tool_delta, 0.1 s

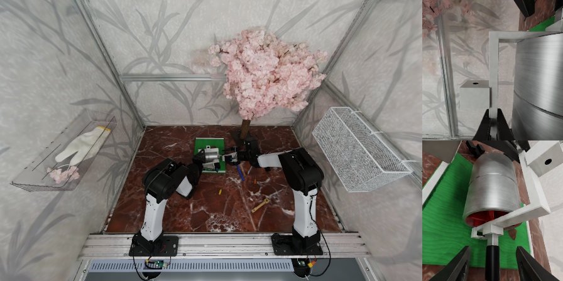R 76 737 494, -84 44 32, -6 -66 75, 52. L -50 683 487, 23 0 97, 0 100 0, 8. Camera 797, 0 77 64, 100 0 0

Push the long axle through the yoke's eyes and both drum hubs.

R495501500517504526501 L498500499500500500492
